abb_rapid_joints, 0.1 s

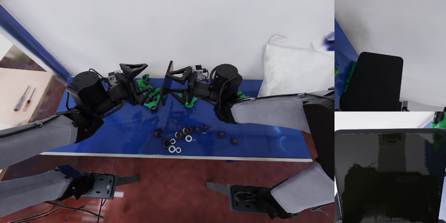R joints 28 109 48 52 -44 90, 357 20 151, 30 95 -10, -14 -6 -99, 81. L joints -24 78 29 38 19 -101, 350 105 182, 73 -66 -18, 29 5 96, 92. Camera 58 -4 548, 42 6 -90, 7 -100 -4
T_ROB_R: MoveAbsJ [28.0,108.5,48.5,52.3,-44.3,90.1], vmax, fine, tool0;
T_ROB_R: g_MoveTo 81.4;
T_ROB_L: MoveAbsJ [-23.7,78.0,29.4,38.4,18.8,-100.7], vmax, fine, tool0;
T_ROB_L: g_MoveTo 91.5;

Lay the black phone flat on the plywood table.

T_ROB_R: MoveAbsJ [29.8,110.5,51.8,61.2,-42.3,92.9], vmax, fine, tool0;
T_ROB_R: g_MoveTo 66.1;
T_ROB_L: MoveAbsJ [-25.5,81.6,29.3,45.9,15.7,-103.3], vmax, fine, tool0;
T_ROB_L: g_MoveTo 92.0;
